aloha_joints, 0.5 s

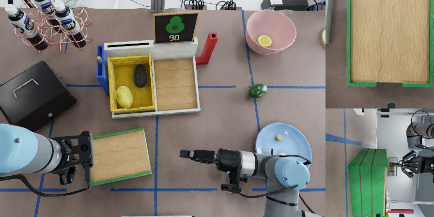R joints 17 -78 97 -155 267 99, 312 -94 89, 15 99 0, 0 0 100, 29. L joints -23 -105 -127 -83 -105 5, 284 237 138, 0 -1 -100, -98 -19 0, 1. Camera 229 -12 786, 33 -2 -95, -1 -100 2
[-0.407, -1.827, -2.211, -1.450, -1.832, 0.085, 0.01, 0.296, -1.358, 1.700, -2.709, 4.667, 1.729, 0.34]

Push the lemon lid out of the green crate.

[-0.387, -1.828, -2.132, -1.529, -1.820, 0.074, 0.00, 0.292, -1.352, 1.695, -2.711, 4.679, 1.717, 0.34]
